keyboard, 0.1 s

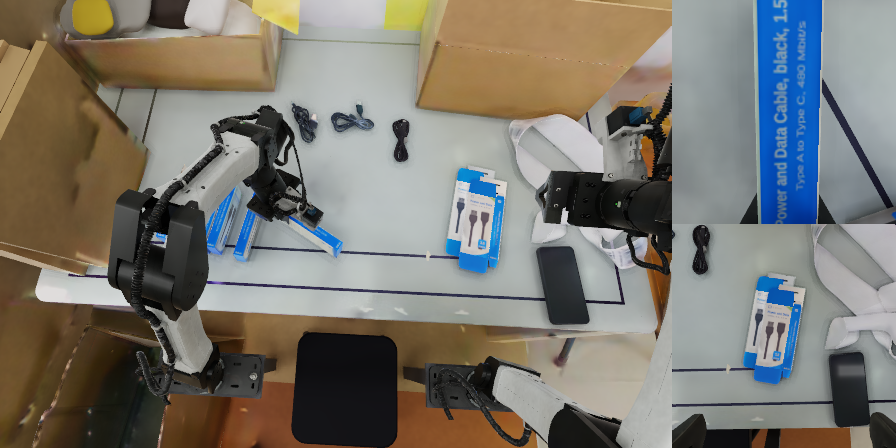R 346 502 215, 3 89 46, 100 0 -7, 94. L -99 759 283, 25 95 -19, -56 -2 -83, 22. Camera 817, 0 94 33, 100 0 0

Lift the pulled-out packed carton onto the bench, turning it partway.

L> x3
